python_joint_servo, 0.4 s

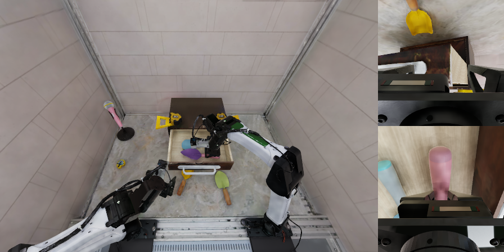R joints 35 112 100 -72 -16 -48, 303 -41 155, -5 28 -96, -99 11 9, 22. L joints -56 35 30 -36 -27 -22, 187 161 174, 74 -31 -59, 39 92 0, 85. Camera -51 60 811, 64 -1 -77, -1 -100 0
right.servo_j([0.603, 1.957, 1.754, -1.249, -0.271, -0.831])
right.gripper.move(0.022)
left.servo_j([-0.976, 0.616, 0.516, -0.633, -0.465, -0.377])
left.gripper.move(0.085)

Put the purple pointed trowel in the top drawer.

right.servo_j([0.614, 2.011, 1.779, -1.284, -0.278, -0.805])
right.gripper.move(0.000)
left.gripper.move(0.086)
